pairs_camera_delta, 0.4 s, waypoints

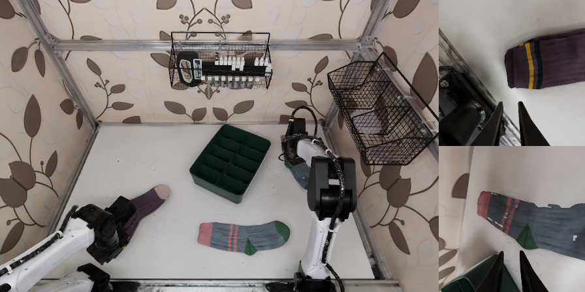R 298 35 1038, 15 17 97, 33 92 -21, 24. L -345 337 797, -23 61 76, 55 -56 62, 25. Camera 892, -1 -64 -77

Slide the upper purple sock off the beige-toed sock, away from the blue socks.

R: position x=-3 y=-3 z=-20 rotation rx=+1.8 ry=+0.2 rz=-2.4 grip=+1 | L: position x=-7 y=-11 z=+2 rotation rx=+4.0 ry=-2.3 rz=-2.6 grip=+1
